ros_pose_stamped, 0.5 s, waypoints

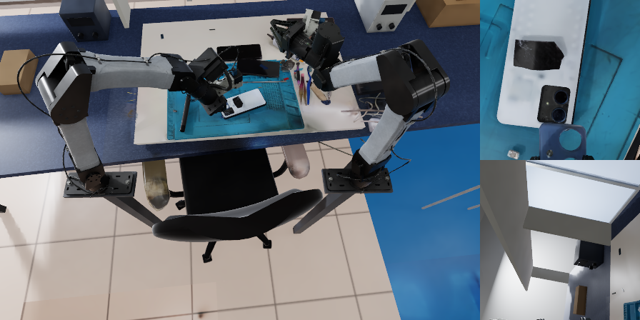R 413 -140 233, 72 69 3, 17 -13 -98, 23. L 238 26 79, 23 -37 -90, -87 -50 -2, 26. Camera -281 -17 815, 40 -2 -91, -2 -100 1
right_pose: {position: {x: 0.4129, y: -0.1396, z: 0.2326}, orientation: {x: -0.665, y: 0.204, z: -0.352, w: 0.626}}
right_gripper: {position: 0.0234}
left_pose: {position: {x: 0.2375, y: 0.0259, z: 0.0791}, orientation: {x: 0.842, y: -0.491, z: 0.200, w: 0.105}}
left_gripper: {position: 0.0265}

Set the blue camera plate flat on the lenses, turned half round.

right_pose: {position: {x: 0.4129, y: -0.1395, z: 0.2326}, orientation: {x: -0.665, y: 0.204, z: -0.352, w: 0.626}}
right_gripper: {position: 0.0239}
left_pose: {position: {x: 0.2317, y: 0.0331, z: 0.0710}, orientation: {x: 0.807, y: -0.551, z: 0.176, w: 0.121}}
left_gripper: {position: 0.0201}
